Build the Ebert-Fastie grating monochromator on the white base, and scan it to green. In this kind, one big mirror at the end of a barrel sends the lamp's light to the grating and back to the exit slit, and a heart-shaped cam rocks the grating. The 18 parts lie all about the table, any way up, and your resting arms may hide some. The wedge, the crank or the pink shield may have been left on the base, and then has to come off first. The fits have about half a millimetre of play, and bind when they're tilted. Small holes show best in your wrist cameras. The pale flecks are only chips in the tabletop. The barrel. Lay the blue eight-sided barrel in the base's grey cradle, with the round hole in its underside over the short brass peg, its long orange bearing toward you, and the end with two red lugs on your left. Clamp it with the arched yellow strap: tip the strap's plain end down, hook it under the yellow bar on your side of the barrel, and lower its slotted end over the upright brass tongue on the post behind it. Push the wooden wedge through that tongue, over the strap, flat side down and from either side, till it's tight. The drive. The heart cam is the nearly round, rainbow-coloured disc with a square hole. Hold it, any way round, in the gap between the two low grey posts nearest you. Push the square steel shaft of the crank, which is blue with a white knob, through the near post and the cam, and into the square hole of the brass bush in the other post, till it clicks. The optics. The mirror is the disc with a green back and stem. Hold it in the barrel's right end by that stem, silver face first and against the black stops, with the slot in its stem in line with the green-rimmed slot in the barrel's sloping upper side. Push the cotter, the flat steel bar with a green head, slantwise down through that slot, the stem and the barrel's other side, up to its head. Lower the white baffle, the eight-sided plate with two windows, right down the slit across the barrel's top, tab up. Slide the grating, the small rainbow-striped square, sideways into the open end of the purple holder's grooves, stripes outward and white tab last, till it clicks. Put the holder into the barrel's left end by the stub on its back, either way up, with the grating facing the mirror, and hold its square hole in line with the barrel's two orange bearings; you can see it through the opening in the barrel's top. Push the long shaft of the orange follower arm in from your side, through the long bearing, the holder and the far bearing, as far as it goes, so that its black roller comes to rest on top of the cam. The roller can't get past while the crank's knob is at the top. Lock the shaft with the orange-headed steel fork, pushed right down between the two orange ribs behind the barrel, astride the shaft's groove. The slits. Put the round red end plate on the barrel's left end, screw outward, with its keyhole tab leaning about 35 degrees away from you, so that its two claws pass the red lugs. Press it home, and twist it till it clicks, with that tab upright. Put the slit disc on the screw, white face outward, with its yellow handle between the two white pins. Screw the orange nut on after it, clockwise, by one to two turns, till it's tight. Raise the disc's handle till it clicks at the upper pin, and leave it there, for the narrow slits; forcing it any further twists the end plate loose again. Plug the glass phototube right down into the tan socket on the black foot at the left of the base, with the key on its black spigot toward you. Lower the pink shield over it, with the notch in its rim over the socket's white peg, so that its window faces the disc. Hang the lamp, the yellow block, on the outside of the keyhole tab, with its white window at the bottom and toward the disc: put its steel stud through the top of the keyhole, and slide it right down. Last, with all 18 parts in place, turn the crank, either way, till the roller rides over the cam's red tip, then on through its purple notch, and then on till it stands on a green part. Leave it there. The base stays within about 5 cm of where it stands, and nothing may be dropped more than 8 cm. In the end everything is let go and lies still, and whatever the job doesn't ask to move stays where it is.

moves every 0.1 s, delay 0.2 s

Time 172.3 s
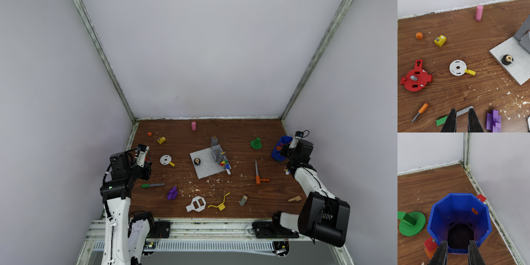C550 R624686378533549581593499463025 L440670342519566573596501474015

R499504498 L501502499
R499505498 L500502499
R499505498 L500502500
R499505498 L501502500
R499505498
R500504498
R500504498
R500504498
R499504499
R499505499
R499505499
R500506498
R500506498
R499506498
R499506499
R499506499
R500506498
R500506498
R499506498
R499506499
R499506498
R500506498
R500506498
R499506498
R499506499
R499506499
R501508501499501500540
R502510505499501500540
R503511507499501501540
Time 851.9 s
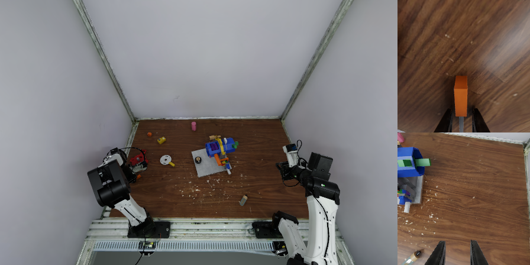C550 R593670340489567574599499515029 L400726345501600502561501421024

L500500500500499500492
hold
hold
hold
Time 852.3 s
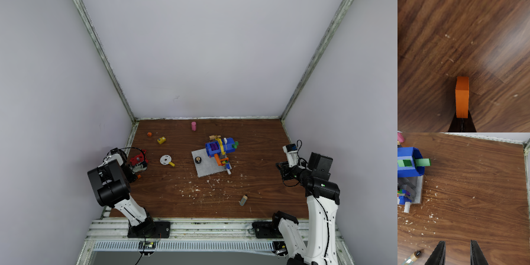C550 R593670340489567574599499515029 L400726345501600502562501421004

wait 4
R492489507502498503505 L500494500
R483479515503497506505 L500488500
R478470521504496508500 L500483500
R472469526504496510500 L500478500
R471473528505497511500 L499473502
R468477529504497512500 L499471501
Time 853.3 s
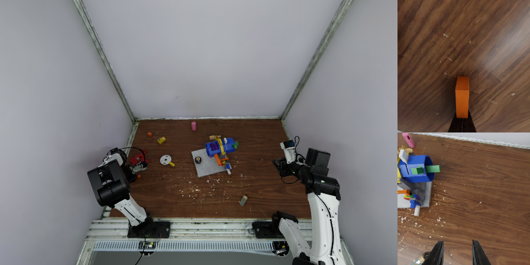C550 R588666344482566573598504520033 L400726345502600501562499422004

R478481523504500509500 L500475501
R477479523505500509500 L507472508504501501497
R472479522505500510500 L513468516506501500497
R464478525505498512500 L518462525509502500497
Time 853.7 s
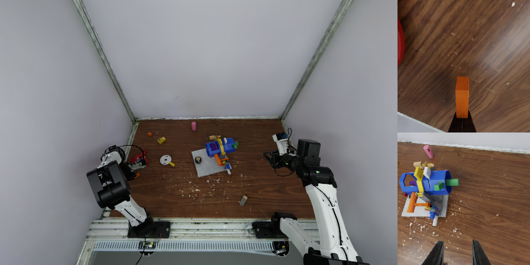C550 R578662351471563572595514526033 L400721346502600501562500422004

R474479520505500509500 L516467522509502499497
R474478519505501510500 L521470522510502498497
R470479518504500510500 L526472522510502496497
R460477519505498512500 L532468528512503496497
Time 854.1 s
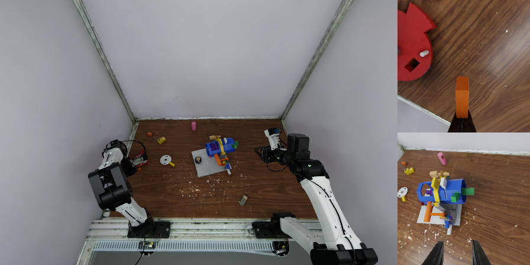C550 R568660355462560570592523530033 L403714351500600507561506421004

R471480517504500510500 L526471525511502497497
R470481515504501510500 L526470524512502496497
R467479514504500511500 L529470524512502495497
R458478514504498512500 L535467528514503495497
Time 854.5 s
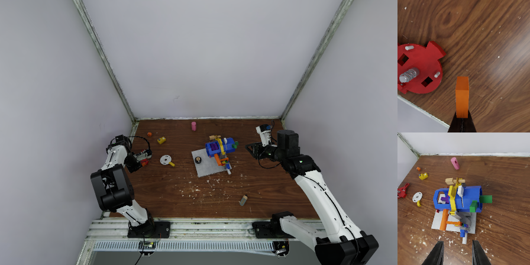C550 R557658359454557568589532533033 L410709357503599514559510420004

R469480513503500510500 L528470524512502495497
R468480511503500510500 L529469522513502495497
R465479509503500511500 L531468522513502494497
R456479508503498512500 L537465525514504494497
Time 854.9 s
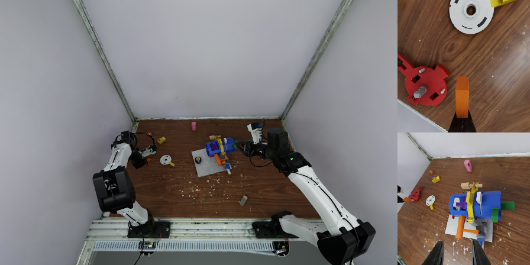C550 R546657360447554565584540536033 L418705362507598521558513419004

R467482508503499510500 L531468523514504494497
R467482507502500511500 L530467523514503494497
R465481505502500512500 L533466521514503493497
R455481503501498513500 L540462523515504492497
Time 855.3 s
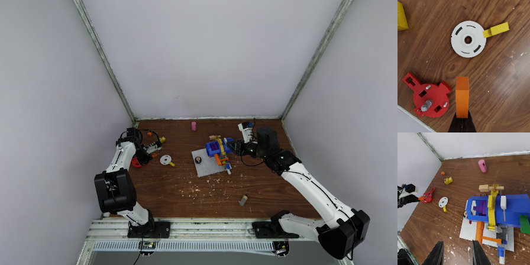C550 R534656360439550562579547539033 L426700367512596526556515419004

R466482504502499510500 L533465520514504493497
R467483506502500510500 L534464519514504492497
R466483507502501510500 L537463518514504491497
R458485506502499511500 L544460518515506490497
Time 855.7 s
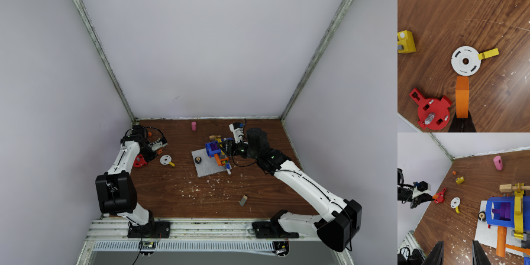C550 R523655359433547557573555541033 L435696370518593532555518418004

R463490511502500509500 L548457517516506489497
R471491517503502507500 L548455515516506488497
R477490521504503505500 L548455513516506488497
R484487517505503505500 L548454511515507487497
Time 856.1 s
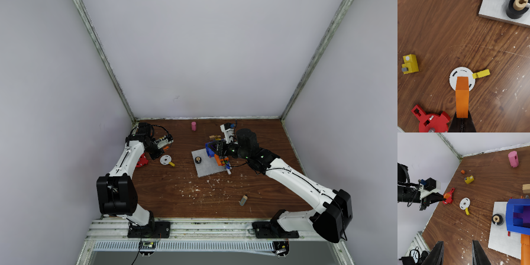C550 R512657359429545554569560541033 L447691373526589537552519417004

R490485511505502504500 L548454509514507486497
R494485506505502504500 L548453508514507486497
R495485505504502503500 L549454505514507486497
R495486505504501503500 L550453502514508486497
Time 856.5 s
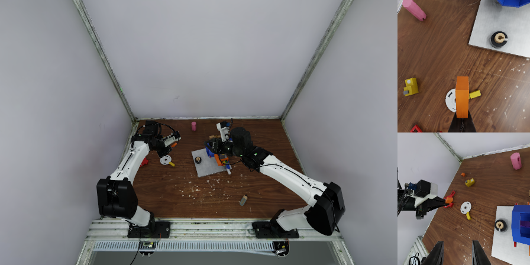C550 R508658363429544555569561540033 L460685374536584541549520415004

R495487504504501503500 L550452500513508485497
R496488504503501503500 L548453499513508485497
R496488504503501503500 L544455498512508485497
R496488504503501503500 L539458498511507486497
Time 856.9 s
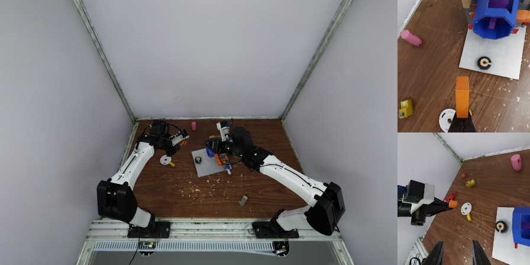C550 R508657363429543556568561540033 L473679373547578542545519413004

R496488504503501503500 L533460499511506488497
R496488504504501503500 L529464499510505489497
R496490504503501502500 L526467500510505490497
R496491503503501502500 L523468500510505491497
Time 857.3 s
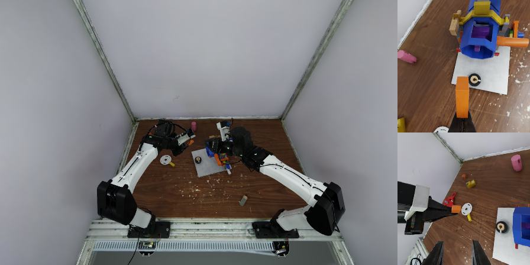C550 R508657363429542556568561540033 L483676371555573541543517411004

R497492503503501501500 L520471500510505492497
R497493503 L519472499510504492497
R497493503 L518473499509504492497
R497493503 L518475498509504493497
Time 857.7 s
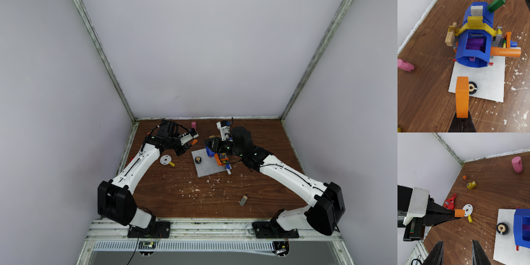C550 R508656364429542556568561541033 L487674371559570541541517411004

R497493503 L517478498508504493497
R496493502 L514479498507504494497
R497494502 L511480499507503494497
R498496502 L509480499507503495497
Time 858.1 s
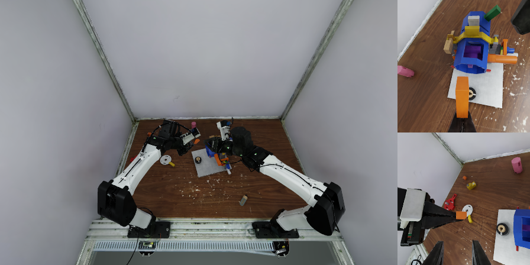C550 R508655364429541557568561541033 L490672371561568541541518410004

R499498502 L508480499507503495497
R499498502 L508480499507503495497
R499498502 L508480498507503495497
R499498502 L508480499507503496497
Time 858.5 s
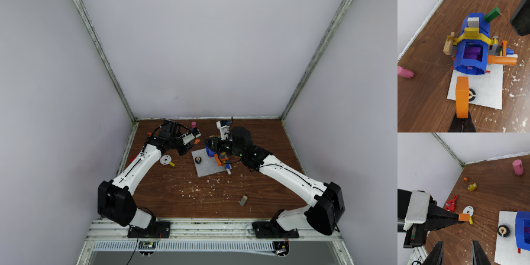C550 R507655364429540557568561541033 L491672371561567541541518410004

R499498501 L508481498507503496497
L508481498507503496497
L508481498507503496497
L508481499507503496497
L507481499507503496497
L506482499506503496497
L506485499506503496497
L505486499505502497497
L505486500505502497497
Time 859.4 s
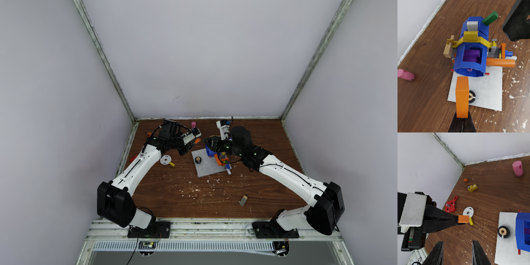C550 R507654364429540558568561542033 L492671370562566542540519410004

L505486500505502497497
L505486500505502497497
L505486500505502497497
L505486500505502497497
L505486500505502497497
L504487499504502497497
